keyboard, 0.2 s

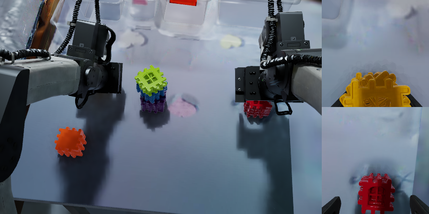R 197 657 409, 1 91 42, 100 0 -2, 85. L -153 716 483, 4 85 53, 100 0 -7, 61. Camera 733, -2 87 49, 100 2 0

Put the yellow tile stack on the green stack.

L> d1 r40 s6 e1 x41
